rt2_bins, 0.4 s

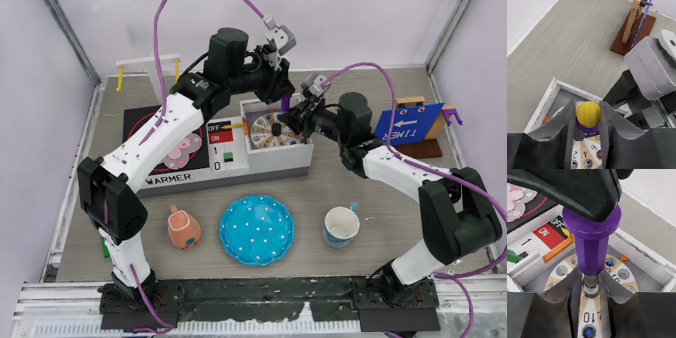R 393 -56 219, 61 78 -10, 79 -62 1, 14. L 395 -57 322, 48 -81 -33, -86 -51 0, 22. Camera -193 7 938, 51 2 -86, -1 -100 -3

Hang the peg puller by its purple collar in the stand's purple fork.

0 128 128 128 128 128 128 255 127 128 126 129 128 127 255
